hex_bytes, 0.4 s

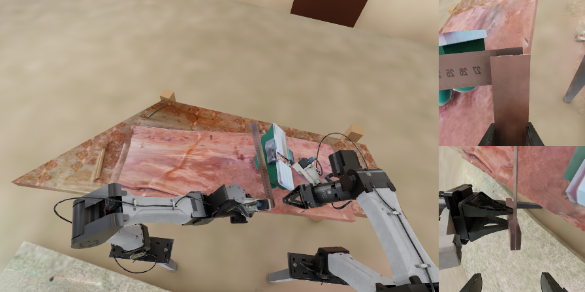R 236 676 236, -73 68 5, 67 69 29, 54. L 137 755 244, 77 59 24, 8 29 -95, 26. Camera 872, 2 84 54, 100 -2 0

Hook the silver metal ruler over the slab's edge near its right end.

8057FF7FD7FA8067F86938117FC80A7F581A7F8FFF
